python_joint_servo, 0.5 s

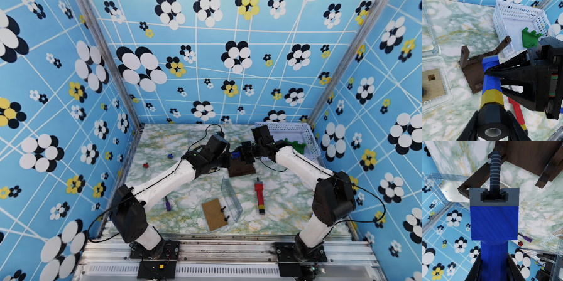R joints 25 100 79 -31 -31 100, 375 -38 182, 28 68 -68, -81 -21 -55, 26. L joints -44 89 77 -31 -1 -34, 327 1 226, 54 -48 -69, -29 -88 39, 28. Camera -124 65 896, 64 1 -77, 1 -100 0
right.servo_j([0.431, 1.738, 1.376, -0.544, -0.536, 1.740])
right.gripper.move(0.026)
left.servo_j([-0.767, 1.551, 1.340, -0.542, -0.013, -0.588])
left.gripper.move(0.028)

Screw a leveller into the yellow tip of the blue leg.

right.servo_j([0.434, 1.739, 1.374, -0.554, -0.521, 1.745])
right.gripper.move(0.000)
left.servo_j([-0.770, 1.553, 1.334, -0.509, -0.020, -0.107])
left.gripper.move(0.000)
